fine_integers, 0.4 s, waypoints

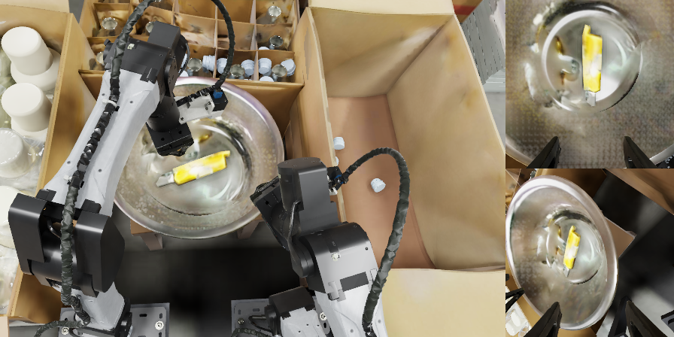R 197 -122 521, 51 12 -85, -67 -56 -48, 61. L 335 53 492, 3 -14 -99, -93 -38 2, 60. Camera 12 4 1143, 37 -14 -92, -5 -99 13
19673,-12172,52148,-24342,12222,-5869,6095,33497,5338,49213,25245,-16945,1627,5982

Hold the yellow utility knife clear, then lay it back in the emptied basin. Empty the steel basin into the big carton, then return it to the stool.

17555,-13102,50280,-25559,12587,-4912,6138,33386,5414,49982,25185,-16960,1994,6118
